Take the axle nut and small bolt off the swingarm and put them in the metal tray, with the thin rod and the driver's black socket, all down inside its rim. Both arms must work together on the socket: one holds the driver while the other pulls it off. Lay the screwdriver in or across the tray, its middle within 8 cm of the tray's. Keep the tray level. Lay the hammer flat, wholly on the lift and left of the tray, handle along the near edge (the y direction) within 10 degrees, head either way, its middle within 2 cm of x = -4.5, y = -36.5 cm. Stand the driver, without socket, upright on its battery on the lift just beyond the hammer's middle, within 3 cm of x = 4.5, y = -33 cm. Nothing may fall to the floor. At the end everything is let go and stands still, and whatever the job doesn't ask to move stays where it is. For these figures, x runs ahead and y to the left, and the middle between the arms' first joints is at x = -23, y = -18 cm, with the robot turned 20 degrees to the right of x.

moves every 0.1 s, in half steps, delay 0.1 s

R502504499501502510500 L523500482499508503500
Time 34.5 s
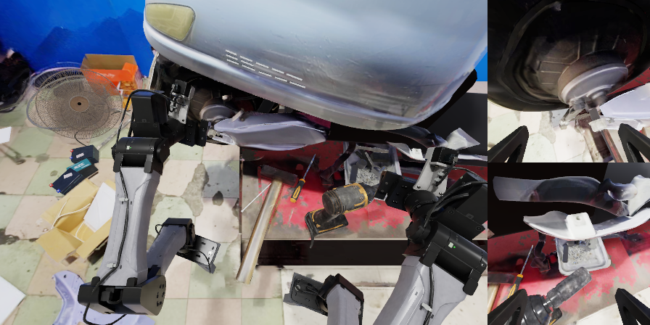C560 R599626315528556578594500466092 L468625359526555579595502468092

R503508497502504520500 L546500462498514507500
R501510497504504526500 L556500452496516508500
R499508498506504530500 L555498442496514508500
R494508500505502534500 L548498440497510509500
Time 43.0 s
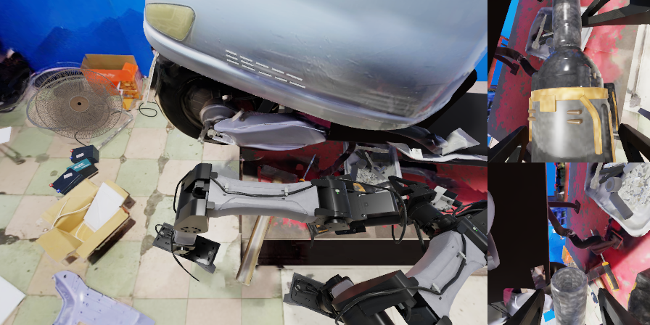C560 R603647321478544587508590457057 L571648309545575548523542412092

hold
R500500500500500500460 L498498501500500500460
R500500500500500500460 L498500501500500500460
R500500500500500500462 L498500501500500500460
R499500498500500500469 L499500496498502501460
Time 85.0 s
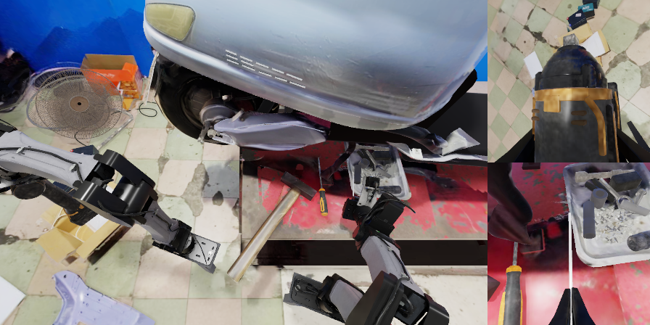C560 R596686327517564575597500478003 L358640319449585516574534557065

R499506496 L487488504503500508490
R499506496 L485488505503502508490
R499506496 L487488504503500508490
R499506496 L487488504503500508490
R499506496 L487488504503500508490
R499504496 L487488504503500508490
R525510511496500493498 L487488504501500508490
R550514525495498485498 L487490504503500508490
R559514531494498483498 L487488504503500508490
R575504543496498476498 L486488502503500508490
R583496548499496471498 L487490504501500508490
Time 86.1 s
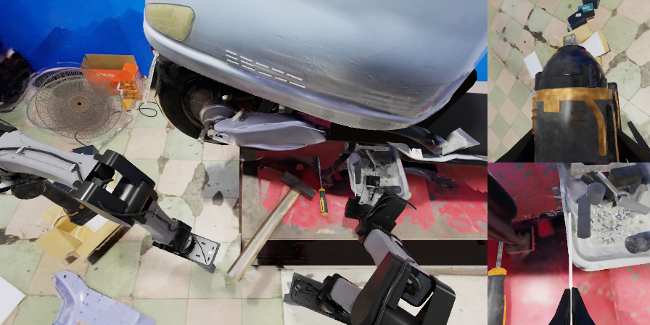C560 R601690329518567572598496479003 L358640319449585516574534557065

R583498548499496471498 L487490504503500508490
R585504548496498470498 L487488504503500508490
R584508550496498468498 L486488502503500508490
R576508545497498472498 L487490504503500508490
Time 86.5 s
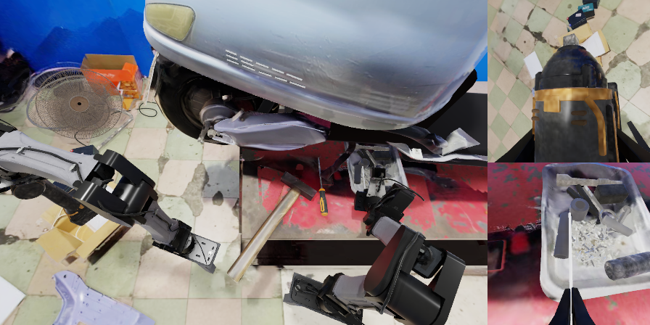C560 R611690337523565573597485482003 L358640319449585516574534557065

R568510547498500480498 L487488504503500508490
R563512551498502486498 L487490504503500508490
R547510541499504490498 L487490504503500508490
R538514540497504492498 L487490504503500508490
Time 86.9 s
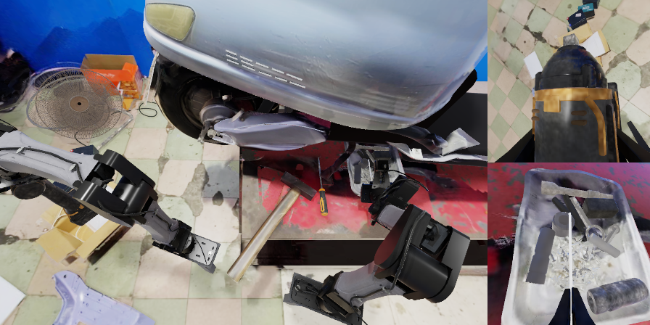C560 R620691345527563573596477484003 L358640319449585516574534557065

R529520537496504495498 L487490504503500508490
R530524541497504497498 L487490504503500508490
R523522530 L487490504503500508490
R513524525 L487490504503500508490
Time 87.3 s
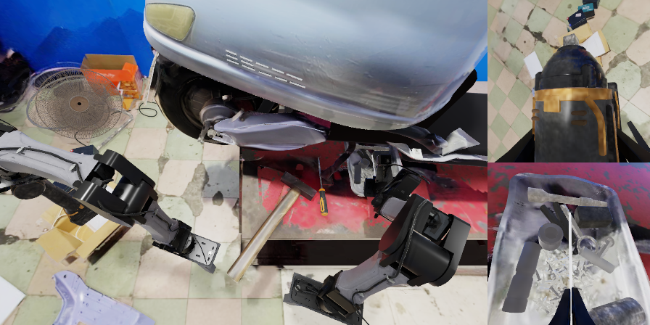C560 R624693350528562573596476484003 L358640319449585516574534557065

R509524522 L487490504503500508490
R510526524 L487490504501500508490
R510522518 L487490504503500508490
R509522516 L486490502503500508490
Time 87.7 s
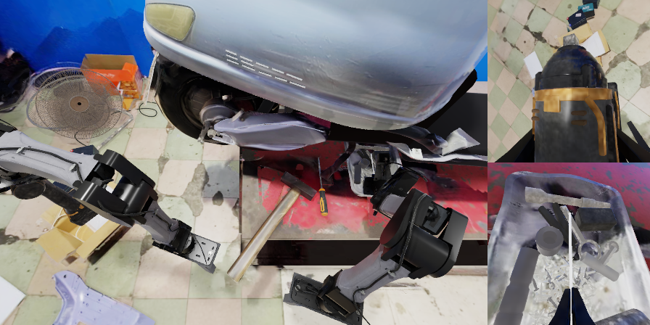C560 R625695352528562573596476484003 L358640319449585516574534557065

R509522514 L486490502503500508490
R509526516 L487490504503500508490
R509528516 L487490504503502508490
R508524512 L487490504503500508490
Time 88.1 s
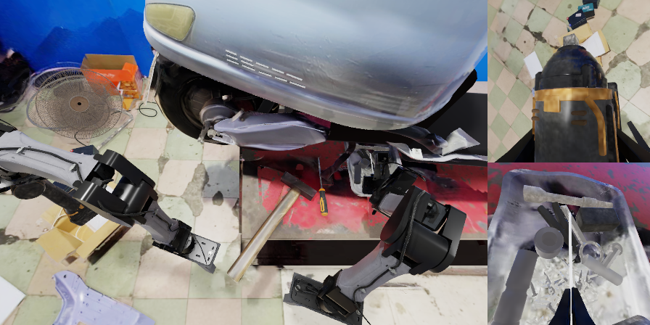C560 R625697354528562573596475485003 L358640319449585516574534557065

R508518510 L487490504503500508490
R507514508 L487490504503502508490
R505514509 L487490504503500508490
R504514507 L487490504501500508490
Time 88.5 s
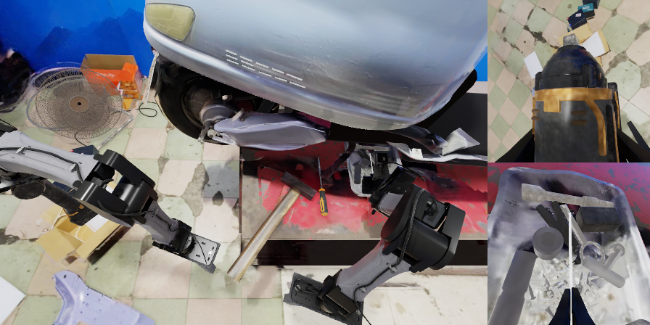C560 R626697354528562573596475484003 L358640319449585516574534557065

R504516507 L487490504501500508490
R506514504 L487490504503500508490
R505508503 L486490502503500508490
R501508497 L486490502503500508490
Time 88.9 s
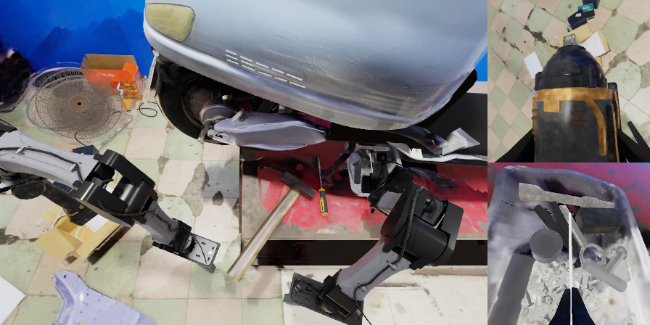C560 R626698355529562573595474484003 L358640319449585516574534557065

R499508496 L487490504503500508490
R497506497 L487490504503500508490
R497506497 L487490504503500508490
R497506497 L487490504503500508490
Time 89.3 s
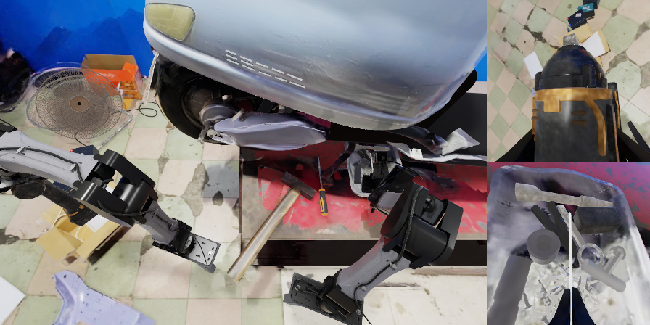C560 R627698356530562573595474483003 L358640319449585516574534557065

R497506497 L487490504503500508490
R497506497 L487490504501500508490
R497506497 L485490505503502508490
R497506497 L487490504503500508490
R497506497 L486490502503500508490
R497506497498500501514 L487490504501500508490
R497506497498500501512 L485490505503500508490
R497506497498500501509 L487490504503500508490
R494508496 L486490502503500508490
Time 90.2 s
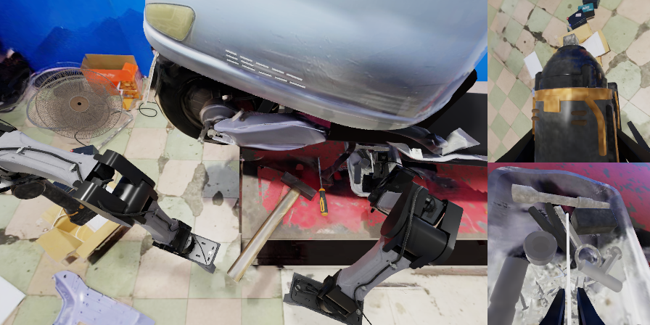C560 R627698356531561572595473482014 L358640319449585516574534557065

R494508496 L487490504503502508490
R494508496 L487490504503500508490
R490488476 L487490504503500508490
R488468458 L485490505503500508490
R479462429 L487490504503500508490
R478458413 L487490504503500508490
R481452409 L487490504503500508490
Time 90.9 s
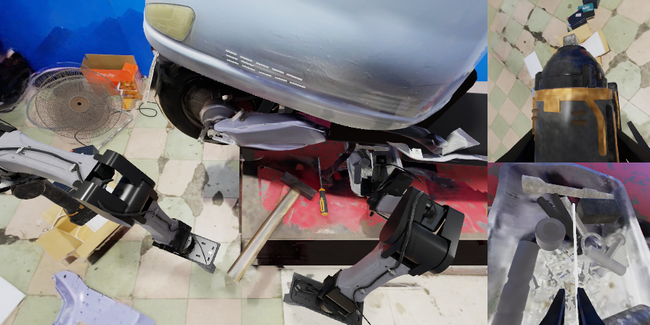C560 R623698349530565570595475482014 L358640319449585516574534557065

R494450437505496496500 L487490504503500508490
R475448449506494498511 L485490505503500508490
R456448456505492503511 L487490504503500508490
R438448447504490505506 L485490505503500508490
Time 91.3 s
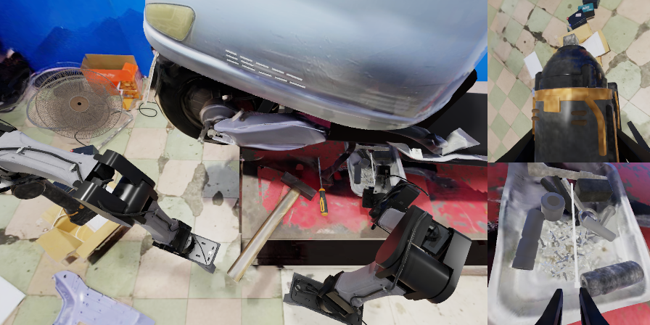C560 R620694338530566569595477481022 L358640319449585516574534557065

R454452463505492503500 L487490504503500508490
R444462478503492508508 L487490504503500508490
R429472488500492513508 L487490504503500508490
R408472488499492517505 L487490504503500508490
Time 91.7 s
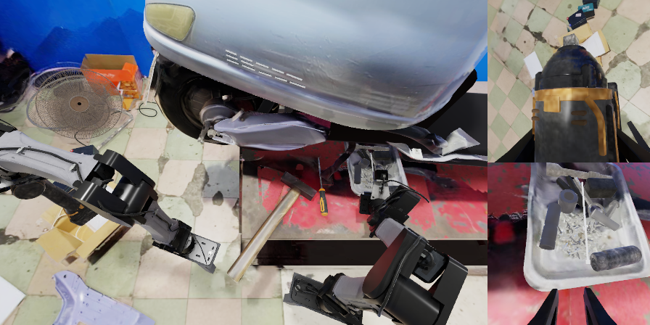C560 R612690332526568569596479484030 L358640319449585516574534557065

R427472488501496515500 L485490505501500508490
R434478486498500513510 L485490505501500508490
R431488483496502514510 L487490504503500508490
R416490481494500515505 L486490502503500508490
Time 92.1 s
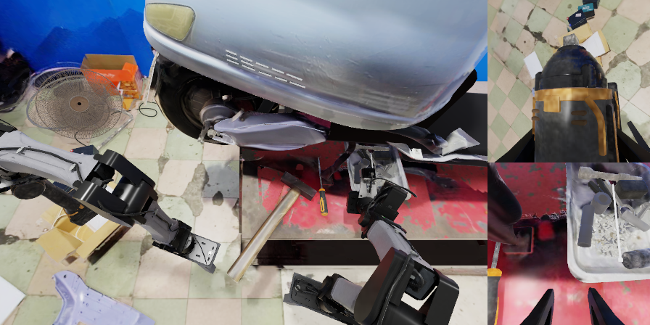C560 R599688332517571568599487489039 L358640319449585516574534557065

R437488483497502511500 L486490502503500508490
R442486483497504511509 L487490504503500508490
R439486482496506514509 L487490504503500508490
R436486483498504513505 L485490505501500508490
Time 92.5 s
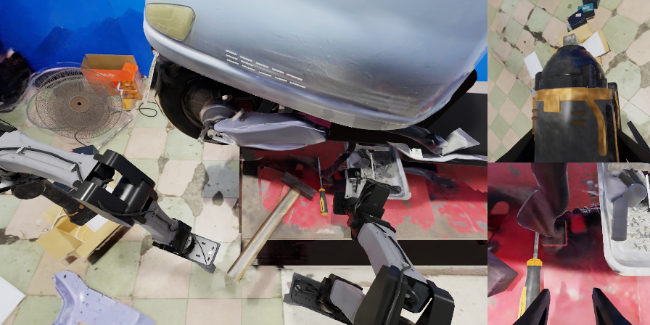C560 R586688330509575566600494493047 L358640319449585516574534557065

R442496483500504513500 L487490504503500508490
R451508485499506511500 L487490504503500508490
R470530487501508508500 L486490502503500508490
R490534495503508503500 L485490505503500508490
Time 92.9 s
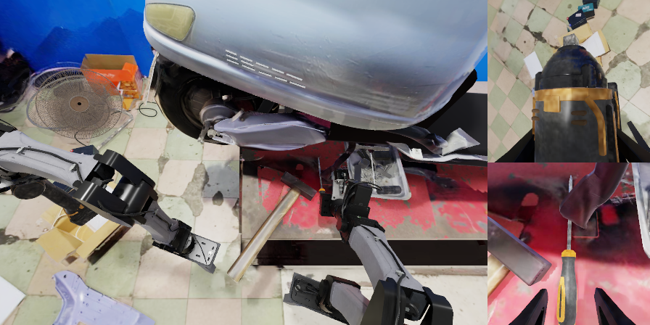C560 R574690328502578563600501496050 L358640319449585516574534557065

R508524504506508500500 L485490505503500508490
R511512515512506498500 L485490505503500508490
R513500525520504496500 L487490504503500508490
R512500523520504496500 L487490504503500508490
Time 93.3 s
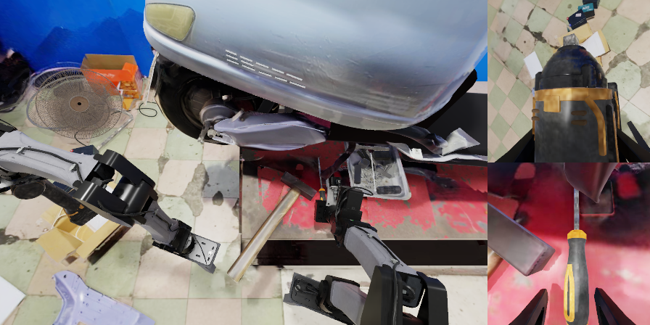C560 R573699325501581558600503494050 L358640319449585516574534557065

R511494522518504496500 L487490504503500508490
R512488523518504496500 L487490504503500508490
R513486525517504494500 L487490504503500508490
R511494522515502495500 L487490504503500508490
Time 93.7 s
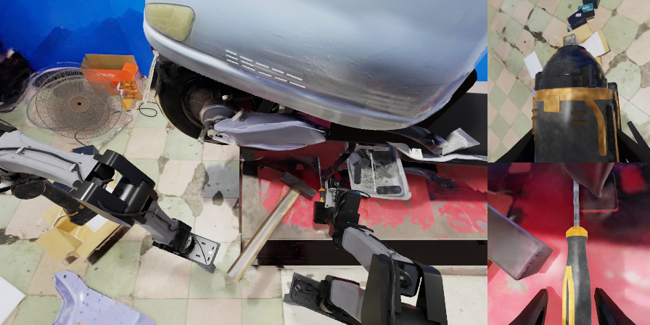C560 R573702325501581559600503493050 L358640319449585516574534557065

R510496518513502496500 L485490505503500508490
R508502512511502496500 L485490505501500508490
R506502506509502497500 L487490504503500508490
R504500501506502498500 L486490502503500508490
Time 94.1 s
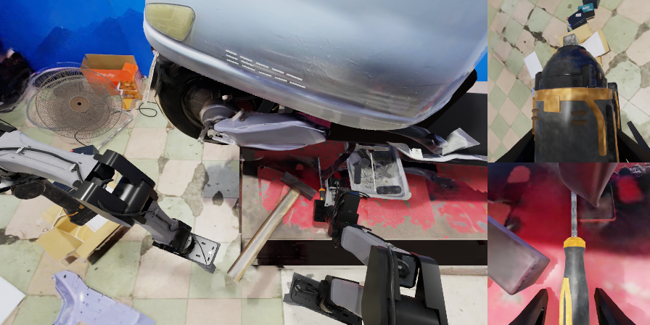C560 R573702328503578563600502493050 L358640319449585516574534557065

R505500496 L486490502503500508490
R504502494 L485490505501500508490
R504502494 L487490504501500508490
R504502494 L486490502503500508490
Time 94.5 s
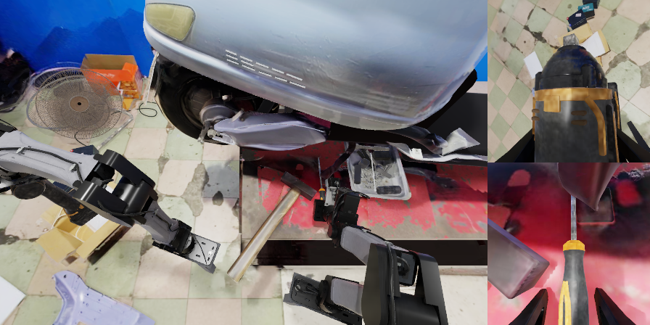C560 R574702328503577564600502493050 L358640319449585516574534557065

R504502494 L486490502503500508490
R503502495 L484490503503500508490
R503502495 L485490505503500508490
R501502496 L485490505503500508490
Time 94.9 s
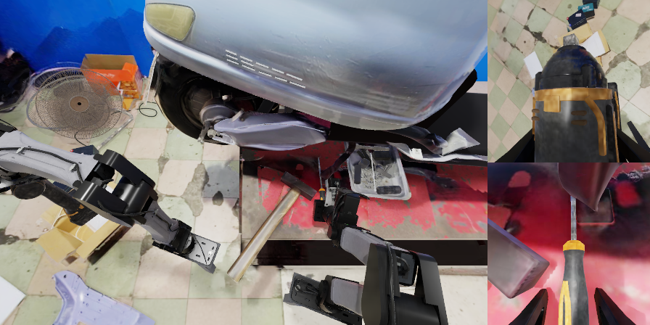C560 R574702328503576565600502493050 L358640319449585516574534557065

R501502496 L485490505503502508490
R501502496 L487490504503500508490
R501502496 L487490504503500508490
R501502496 L485490505503500508490
R501502496498500501460 L485490505503500508490
R501502496498500501460 L487490504503500508490
R499500496498500501469 L487490504503500508490
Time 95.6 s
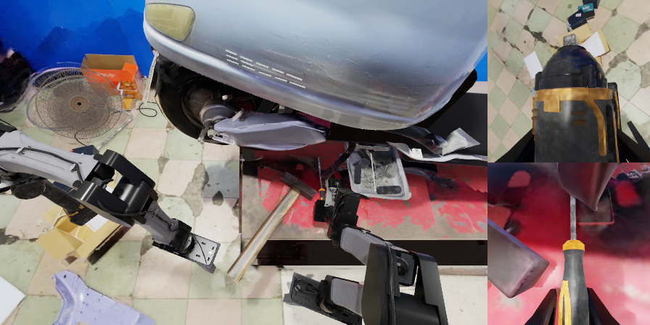C560 R574702328503576565600502493028 L358640319449585516574534557065

R499502496497500499476 L487490504503502508490
R499502496497500499476 L487490504503502508490
R501500497497500499476 L487490504503500508490
R499496473 L485490505503500508490
R498488448494500500490 L485490505503502508490
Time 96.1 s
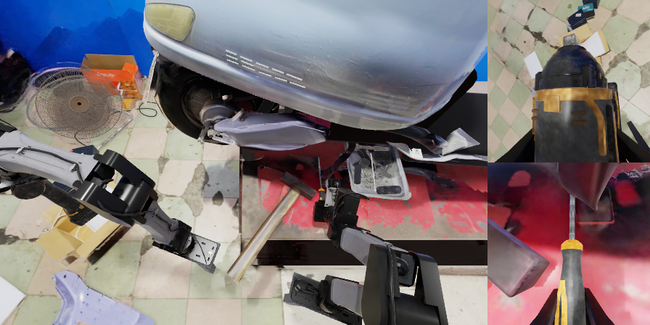C560 R574702328503576565600502493025 L358640319449585516574534557065

R494480430492498501490 L487490504503500508490
R494474430490496501490 L487490504503500508490
R493464433485496501490 L485490505503500508490
R492456431479494501490 L485490505503502508490
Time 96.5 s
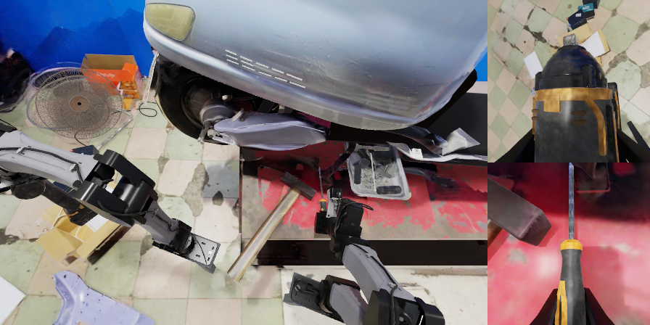C560 R573700315503580560600502492025 L358640319449585516574534557065

R491446434475496502490 L487490504503500508490
R489436436471498501490 L487490504501500508490
R489428442475502502490 L485490505503500508490
R489424447481508500490 L487490504503500508490
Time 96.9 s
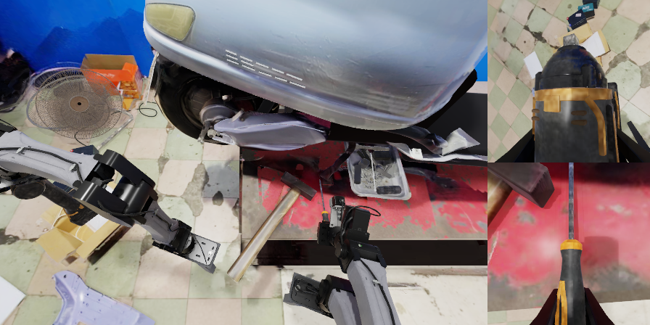C560 R571694303503588547600502491025 L358640319449585516574534557065

R488432458487510500490 L487490504503500508490
R488440470492510501490 L487490504503500508490
R496454489498508501490 L487490504503500508490
R500462506504506501490 L487490504503500508490
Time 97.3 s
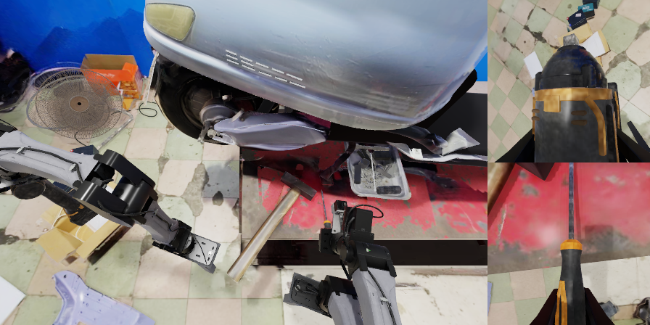C560 R569688293504593536599500488025 L358640319449585516574534557065

R502464520513504500490 L485490505501500508490
R502462531516502499490 L487490504503500508490
R504460537518502498490 L487490504503500508490
R504462539518502498490 L485490505503500508490
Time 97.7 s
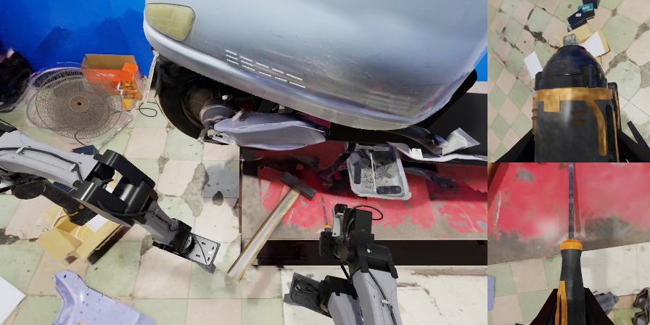C560 R569688291504595532599500486025 L358640319449585516574534557065

R503466535516500499490 L487490504503500508490
R500478525513500500490 L485490505503500508490
R500488519510498499490 L487490504503500508490
R499492517508498499490 L487490504503500508490
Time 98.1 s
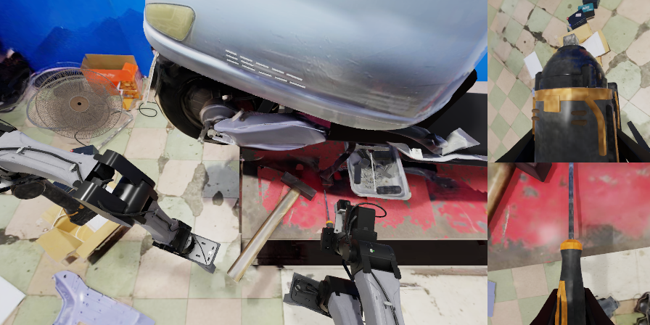C560 R570684293505593536599501485025 L358640319449585516574534557065

R501494515506500500490 L487490504503500508490
R501496510 L487490504503500508490
R500498506 L487490504503500508490
L485490505501500508490
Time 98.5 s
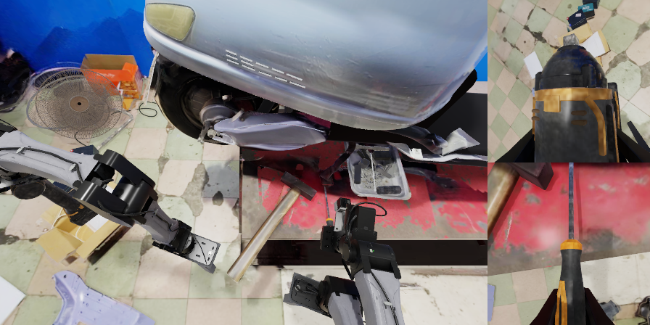C560 R570683295505592539599501485025 L358640319449585516574534557065

L487490504503500508490
L487490504503500508490
L484490503503500508490
R511498494506510500490 L485490505501500508490
R520494489514522498490 L485488505503500508490
R543498496520532496490 L487490504503500508490
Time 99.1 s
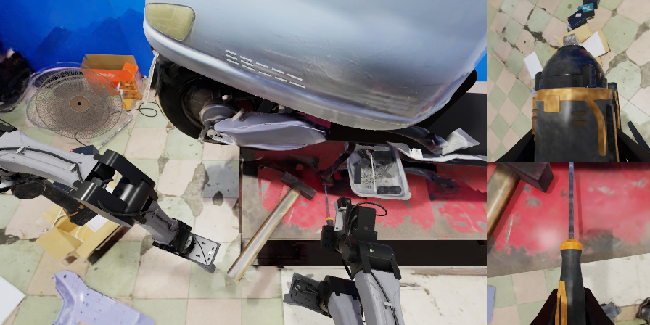C560 R570682296506591541599501484025 L358640319449585516574534557065

R561510501521540493490 L486490502501500508490
R577528517516538492490 L487490504503500508490
R578534533516530491490 L484490503503500508490
R568526541516520491490 L484490503503500508490
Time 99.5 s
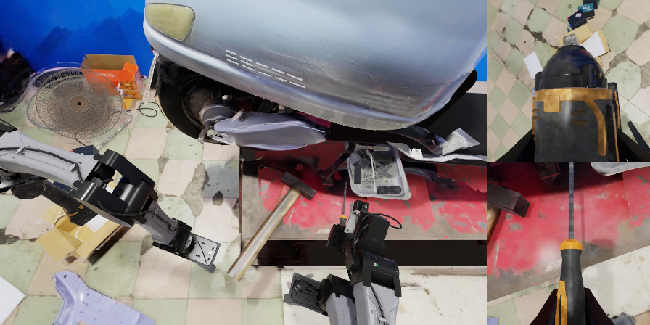C560 R579681297517585550594502465025 L358640319449585516574534557065

R566522552513508489490 L487490504503500508490
R566520560513500487490 L487490504503500508490
R561518558510496486490 L487490504503500508490
R559518563510488486490 L487490504503500508490
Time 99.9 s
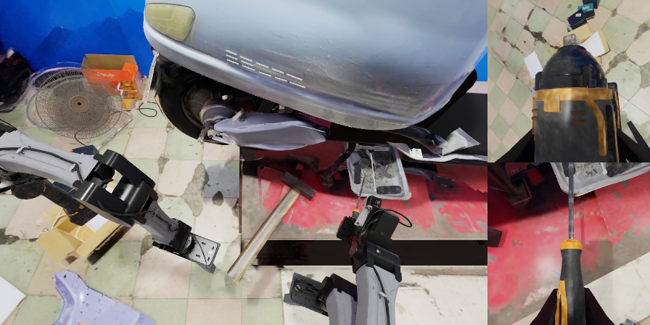C560 R590684304525582551589500455025 L358640319449585516574534557065

R560516567510484484490 L487490504503500508490
R556510562510484484490 L487490504503500508490
R559502569509482482490 L485488505503500508490
R565488577513480481490 L487490504503500508490
